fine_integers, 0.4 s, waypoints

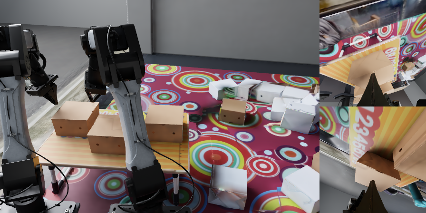R 402 93 115, 15 27 -95, -93 -28 -23, 0. L 410 239 95, 11 -30 -95, 91 -35 22, 0. Camera -430 -195 579, 86 5 -50, 6 -100 0
40197,9297,11475,-22928,16574,580,0,41027,23907,9487,23473,15662,-1094,0

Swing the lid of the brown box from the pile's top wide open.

39783,9155,9966,-23088,17014,374,0,40591,23117,9786,23306,15878,-1068,0
